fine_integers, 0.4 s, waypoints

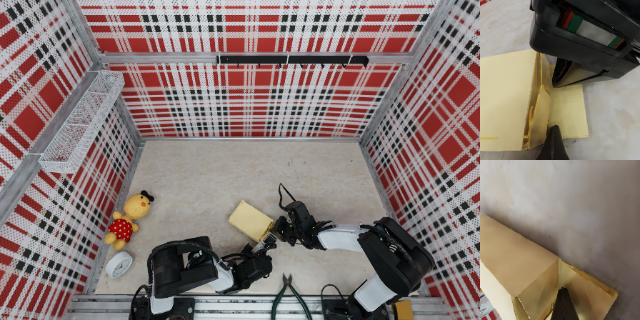R 263 -66 14, 31 54 -78, -37 -69 -62, 0. L 207 -22 20, 76 -41 -51, -58 -79 -23, 0. Camera -96 57 911, 62 1 -78, 1 -100 0
26300,-6624,1430,-24060,6134,-2256,0,20735,-2216,2042,24486,-9788,14886,0

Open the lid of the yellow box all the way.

24978,-8377,-589,-24925,6524,-1923,0,21840,-198,1832,25143,-9449,15374,0
